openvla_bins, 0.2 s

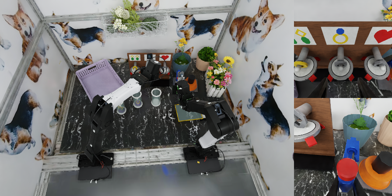R 205 -101 1046, -4 -57 82, 100 -8 -1, 20. L 20 -179 981, 7 -48 87, 100 1 -7, 47. Camera 977, -2 -52 -85

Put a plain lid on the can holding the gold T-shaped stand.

129 122 136 128 128 128 0 128 128 128 128 127 128 133
